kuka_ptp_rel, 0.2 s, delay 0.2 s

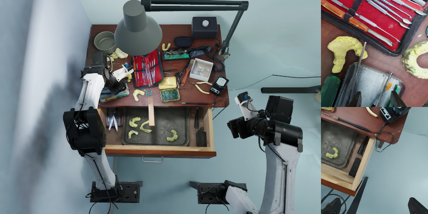R joints -17 71 68 -66 -14 -34, 268 -264 190, 40 14 -91, 35 -94 0, 85. L joints 6 125 100 -51 18 54, 480 230 50, 26 -28 -92, -77 -64 -2, 38. Camera 72 25 916, 33 2 -94, 1 -100 -1

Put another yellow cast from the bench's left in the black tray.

R: GRIP(85.4)
L: PTP_REL {A1 0.27, A2 4.00, A3 6.34, A4 -1.50, A5 1.28, A6 0.58}
L: GRIP(37.8)
